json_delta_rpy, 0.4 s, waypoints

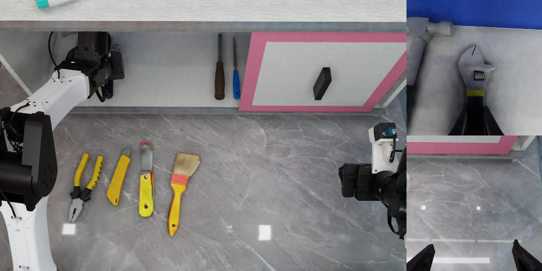R 262 -345 121, 57 0 -82, 0 -100 0, 92. L 584 247 63, 67 5 -74, 7 -100 0, 20. Camera -1 -9 879, 42 1 -91, 0 -100 -1

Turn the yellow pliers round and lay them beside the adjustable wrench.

{"right": {"position": {"x": -0.1, "y": 0.1, "z": 0.3}, "grip": 0.97}, "left": {"position": {"x": -0.3, "y": -1.1, "z": 9.8}, "rotation": {"roll": -0.5, "pitch": -0.7, "yaw": 0.0}, "grip": 0.37}}
